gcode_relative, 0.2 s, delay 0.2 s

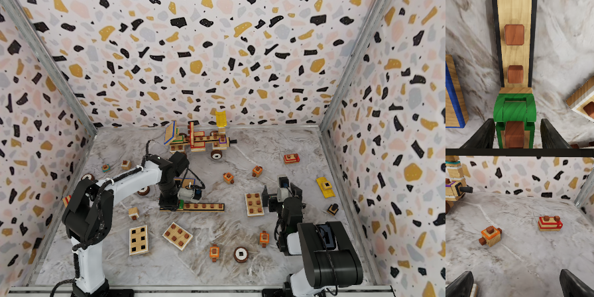R 359 -293 90, 97 3 -25, 5 -100 8, 94. L 322 106 43, -1 0 -100, -100 3 1, 48. Camera -118 -107 907, 63 2 -77, 0 -100 -3

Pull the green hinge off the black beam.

T2 G91 G1 X0.0 Y0.0 Z0.0 A0.0 B-0.2 C0.0 S39.9
